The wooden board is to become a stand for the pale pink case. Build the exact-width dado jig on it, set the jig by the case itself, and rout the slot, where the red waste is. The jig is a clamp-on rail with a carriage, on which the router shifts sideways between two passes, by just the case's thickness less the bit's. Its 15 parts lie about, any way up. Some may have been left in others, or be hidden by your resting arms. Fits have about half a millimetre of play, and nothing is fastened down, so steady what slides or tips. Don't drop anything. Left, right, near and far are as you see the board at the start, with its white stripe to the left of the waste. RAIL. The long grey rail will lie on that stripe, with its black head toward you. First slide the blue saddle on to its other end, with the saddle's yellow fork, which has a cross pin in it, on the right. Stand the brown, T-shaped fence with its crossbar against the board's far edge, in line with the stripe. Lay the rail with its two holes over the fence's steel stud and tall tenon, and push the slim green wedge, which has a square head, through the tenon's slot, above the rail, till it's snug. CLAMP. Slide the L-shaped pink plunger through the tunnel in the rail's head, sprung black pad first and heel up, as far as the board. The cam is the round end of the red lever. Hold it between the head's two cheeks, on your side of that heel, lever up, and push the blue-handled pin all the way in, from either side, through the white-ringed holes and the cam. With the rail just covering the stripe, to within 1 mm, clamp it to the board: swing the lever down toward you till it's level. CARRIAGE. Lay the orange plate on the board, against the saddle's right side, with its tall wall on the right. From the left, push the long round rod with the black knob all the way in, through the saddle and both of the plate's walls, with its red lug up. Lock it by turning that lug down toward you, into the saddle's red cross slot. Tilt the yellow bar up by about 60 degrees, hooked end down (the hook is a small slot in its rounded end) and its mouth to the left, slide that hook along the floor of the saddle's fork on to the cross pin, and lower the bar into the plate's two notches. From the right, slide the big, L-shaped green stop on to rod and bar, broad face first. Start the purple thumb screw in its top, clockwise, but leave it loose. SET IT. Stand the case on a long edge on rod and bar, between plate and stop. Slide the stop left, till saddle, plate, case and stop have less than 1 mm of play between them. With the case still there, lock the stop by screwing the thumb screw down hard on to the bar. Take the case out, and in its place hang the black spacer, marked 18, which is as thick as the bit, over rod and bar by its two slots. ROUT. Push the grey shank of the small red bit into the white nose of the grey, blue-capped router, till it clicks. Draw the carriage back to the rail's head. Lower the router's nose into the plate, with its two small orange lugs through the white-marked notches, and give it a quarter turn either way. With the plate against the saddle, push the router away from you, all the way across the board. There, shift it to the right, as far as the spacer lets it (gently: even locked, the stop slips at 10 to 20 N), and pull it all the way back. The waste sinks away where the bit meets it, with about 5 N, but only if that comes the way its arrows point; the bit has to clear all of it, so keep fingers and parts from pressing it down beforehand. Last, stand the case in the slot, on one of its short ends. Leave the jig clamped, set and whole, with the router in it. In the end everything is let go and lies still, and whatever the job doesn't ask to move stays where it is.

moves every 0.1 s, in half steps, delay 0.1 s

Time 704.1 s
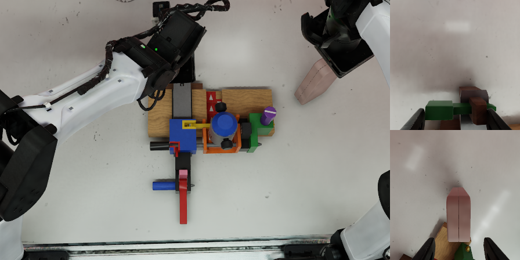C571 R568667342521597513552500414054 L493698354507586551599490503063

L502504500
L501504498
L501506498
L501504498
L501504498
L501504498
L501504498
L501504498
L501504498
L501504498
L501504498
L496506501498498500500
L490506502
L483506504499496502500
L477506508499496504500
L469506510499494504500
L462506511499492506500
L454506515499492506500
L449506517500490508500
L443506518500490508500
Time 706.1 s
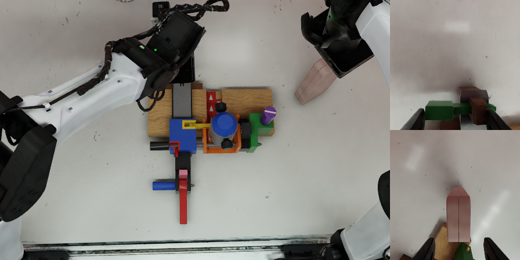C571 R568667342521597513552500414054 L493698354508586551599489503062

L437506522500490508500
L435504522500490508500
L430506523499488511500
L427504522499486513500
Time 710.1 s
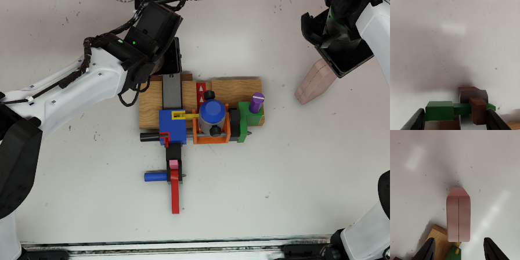C571 R568667342521597513552500414054 L487698359512584553599483505062

L500498490498498507500
L496498491498496507500
L494498493498496507500
L494498493498496507500
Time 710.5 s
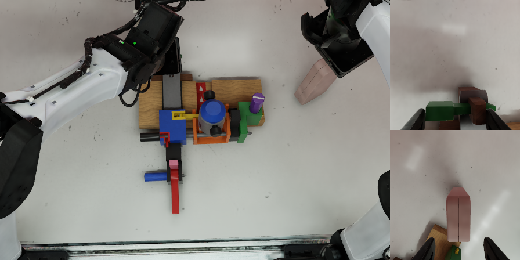C571 R568667342521597513552500414054 L487698359511584553599484505062

L494498493497496505500
L494498493497496505500
L494498493497498505500
L494498493497498505500
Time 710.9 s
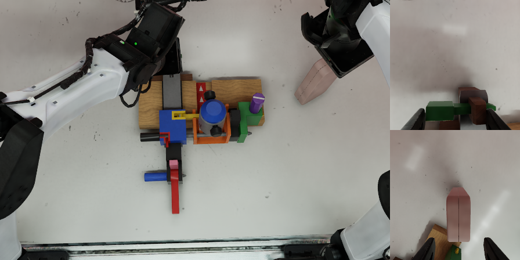C571 R568667342521597513552500414054 L487698359511584553599484505062

L494498493
L494498493
L495498495
L495498497
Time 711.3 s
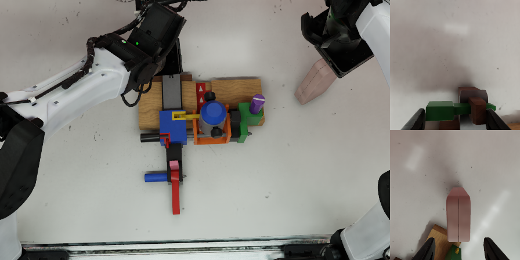C571 R568667342521597513552500414054 L487698358509584553599485506062

L497498497
L498498499
hold
L498496500
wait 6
R503512503 L498498499500500500515
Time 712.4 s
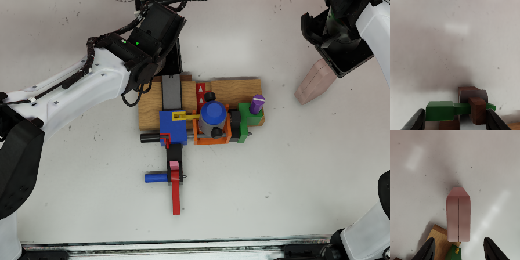C571 R568667342521597513552500414054 L487698358509585552599485507062

R505522505 L500498498500500500515
R508536508 L500496500502500500510
R511542512 L509490510507500494500
R512542516 L507476504507500494500
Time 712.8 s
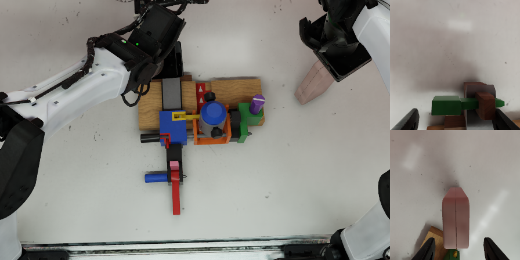C571 R569671341522597511552498414054 L486699356506587550599489507076

R511538520505498503500 L507464494507500494500
R509534520505498503500 L504446484505500495500
R507532521505498503500 L502436473505500495500
R502524516505498503500 L489452474498514499500
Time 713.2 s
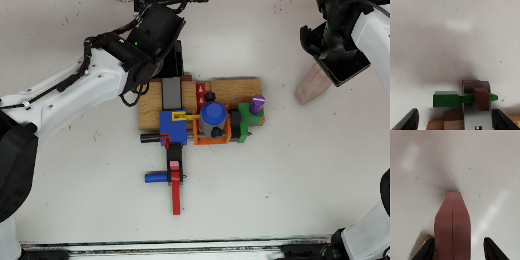C571 R571678342522597511551498414054 L486695355507586551599488506076

R499514515 L478474479491528504500
R499506511 L471496476481550507500
R498504509 L467506473475566508500
R499504506 L465502465476586502500
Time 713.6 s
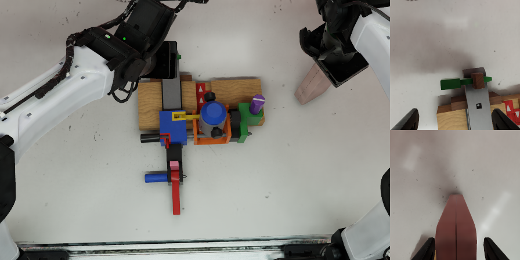C571 R572679343522597512552499414054 L484689352510587548599491496076

R499504504 L471494458480600495500
R499504502 L474486453489610482500
R499504502 L477488448495616472500
L478492444505618464500
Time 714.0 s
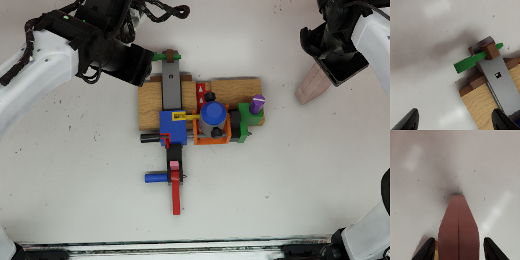C571 R572680343521597513552500415054 L474690349526592528588489454076

L480490443516616455500
L484486442530610445500
L487476446542606436500
L488470451557594430500
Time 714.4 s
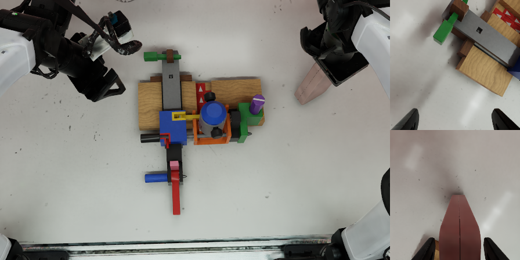C571 R571680344521597513552500415054 L465691342551585512553480417076

L489466455568586426500
L504466468555560439500
L519462485542540455500
L528464495527524469500
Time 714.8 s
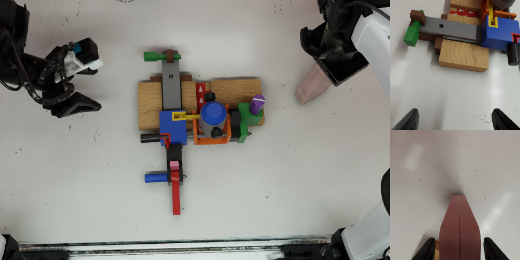C571 R571680344521597513552500415054 L460691336574567507517491402076

L524472496517514475500
L520478497508508482500
L517480496504504483500
L514484497502502485500
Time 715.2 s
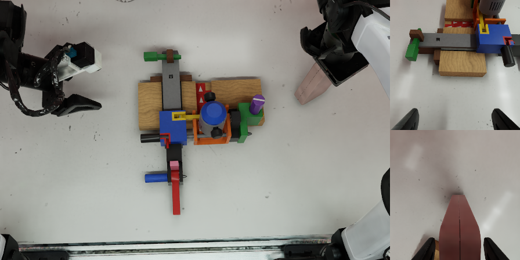C571 R572680344521597513552500415054 L461689336578562507510498400076

L512488497501502489500
L506490499501500494500
L504494501
hold
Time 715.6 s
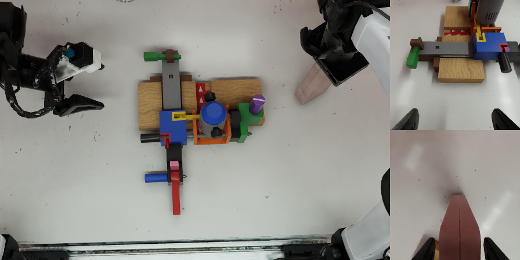C571 R572680344521597513552500415054 L463687336582557507509499400076

hold
hold
L498504499
L498504499
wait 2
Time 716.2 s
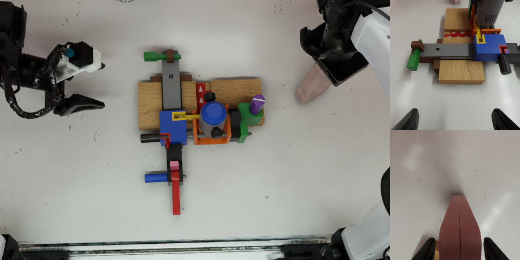C571 R572680344521597513552500415054 L463686336582557507508500400076

hold
R500498500500500500494
R500500500500500500494
R500498500500500500487
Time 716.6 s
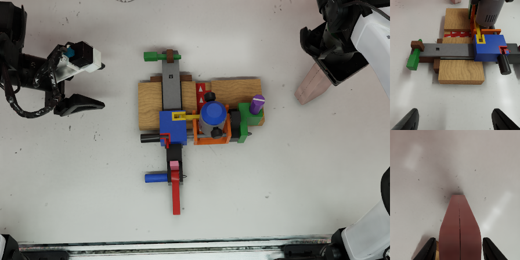C571 R572680344521597513552500415050 L463687336582557507509499400076

R500500500500500500487
R500500500500500500487
R500498500500500500487
R500500500500500500487
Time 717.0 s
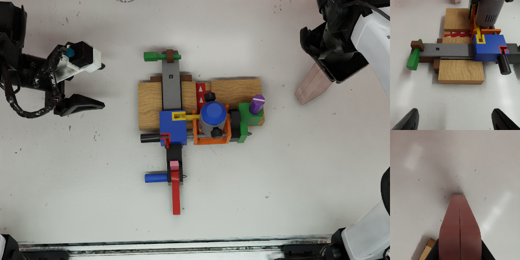C571 R572680344521597513552500415032 L463687336582557507509499400076

R500500500500500500487
R500500500500500500494
R500500500500500500494
R500500500500500500494
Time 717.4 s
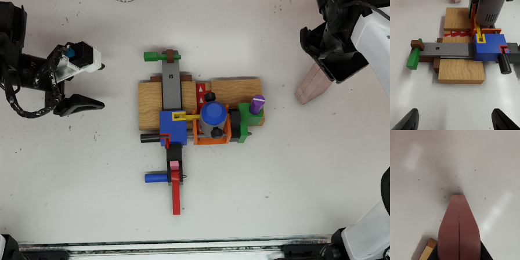C571 R572680344521597513552500415031 L463687336582557507509499400076

R500500500500500500504
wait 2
R500488500
R500478500
R486458503507494502500
R473442509515486502500
R435430514519466503500
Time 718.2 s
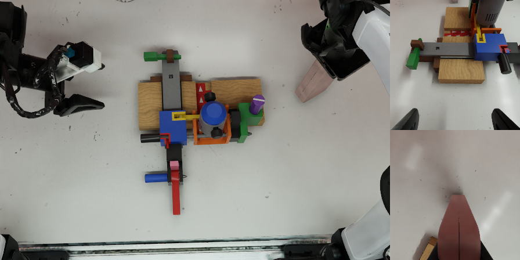C571 R571678344521597513552501415031 L463687336582557507509499400076

R400418520524446504500
R367414520524430506500
R354418517522422507500
R353436505517418502500
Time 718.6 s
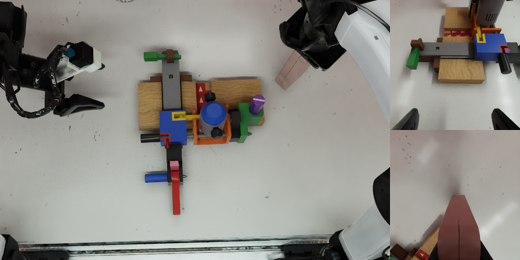C571 R559671348516596523569506428031 L463687336582557507509499400076

R351452497510418500500
R349478488503416495500
R346498484498418492500
R366520475493426489500
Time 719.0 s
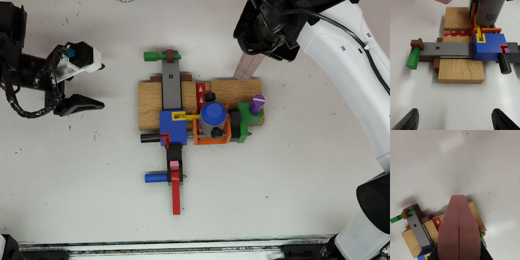C571 R532663348502594533594509467031 L463687336582557507509499400076

R384526473491436490500
R421530478489454490500
R445532485487466491500
R469520489492480494500
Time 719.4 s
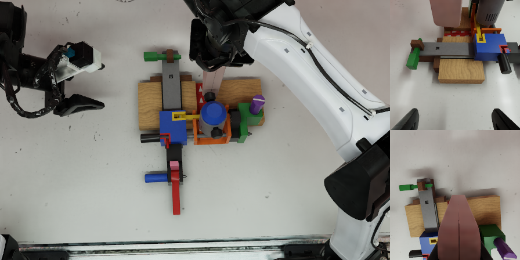C571 R515669344499596526600502496031 L463687336582557507509499400076

R484508492497488497500
R488494493500492502500
R488488495503494503500
R487488497503494503500
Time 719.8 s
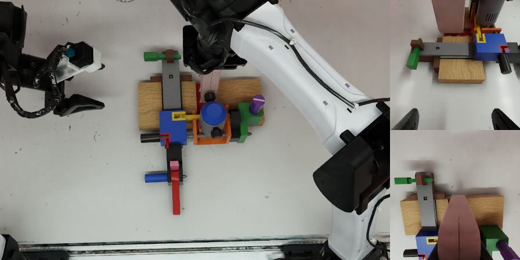C571 R513672343501597523600498501031 L463687336582557507509499400076

R489488497503496503500
R489488497503496503500
R491490498
R494490499
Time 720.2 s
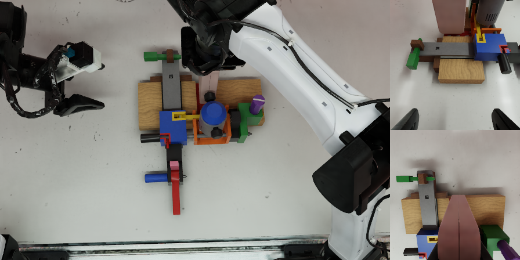C571 R512672343501597523600498503031 L463687336582557507509499400076

R496490501
R499492502
R499492502
R500494500
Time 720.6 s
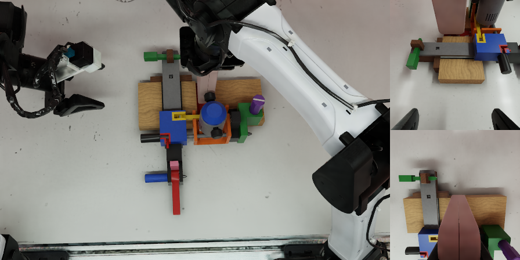C571 R512672343500597523600499504031 L463687336582557507509499400076

R500494500
R500494500
R500494500
R500494500
R500496500
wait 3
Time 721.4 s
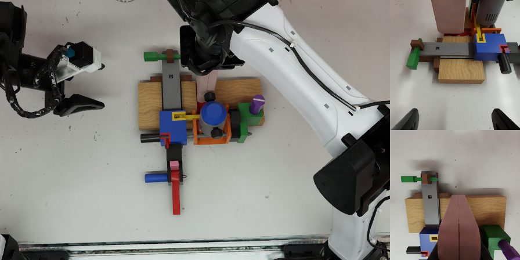C571 R512671343499597524600500504031 L463687336582557507509499400076

hold
R501504498
R501508496
R502512493
R504516491498498500500
R502522493
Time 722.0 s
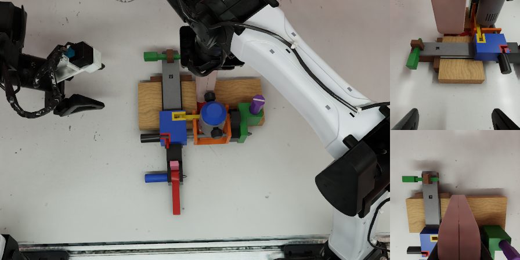C571 R512671343499597525600500504031 L463687336582557507509499400076

R501524496
R500520500
R500520500
R500520500
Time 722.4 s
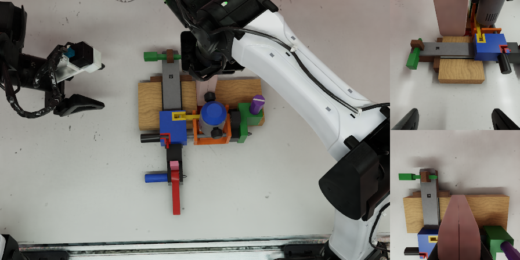C571 R512673342498597524600501504031 L463687336582557507509499400076

R501518498
R501514498
R501510498
R501510498
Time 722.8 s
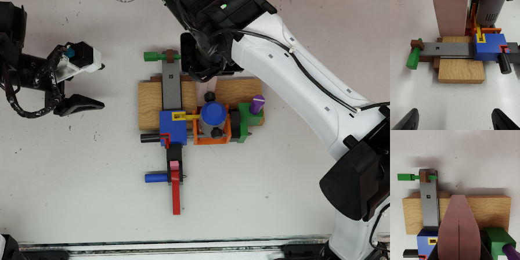C571 R512674342498597524600501504031 L463687336582557507509499400076

R501510498
R501508498
R501508498
R501508498
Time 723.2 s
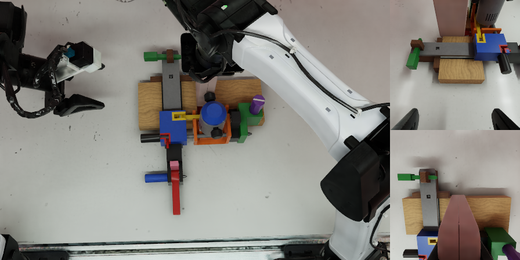C571 R512675342498597525600501504031 L463687336582557507509499400076

R501508498
R501508498
R502508500
R502508500
R500508498
R501508498
R502508500
R502508500
R501510498
R503514497
R503514497
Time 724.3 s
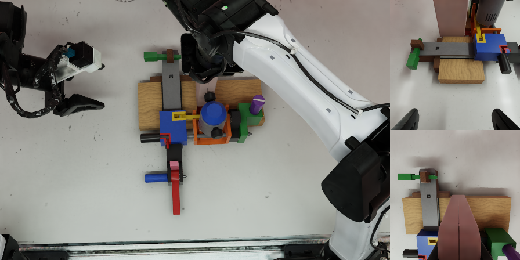C571 R512675342498597525600501505031 L463687336582557507509499400076

R501512498
R501512498
R501512498
R501512498
R501512498
R501512498
R501512498
R501510498
R501512498
R501512498
R501510498
R501510498
R501512498
R501512498
R501508498
R501504498
R501504498498502499525
